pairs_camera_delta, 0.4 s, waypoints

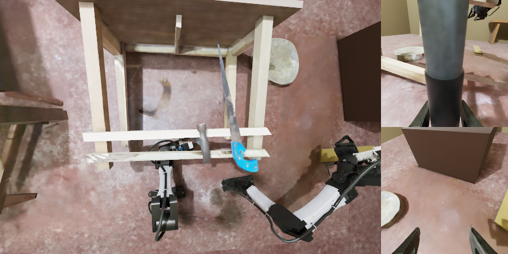R 714 72 710, 58 -64 50, 61 75 25, 60. L 36 61 785, 95 -30 9, 30 95 3, 35. Camera 944, 12 7 -99

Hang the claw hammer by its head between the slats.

R: position x=+0 y=+0 z=+0 grip=-1 | L: position x=-2 y=+10 z=+21 rotation rx=-2.7 ry=+0.2 rz=-0.2 grip=-35
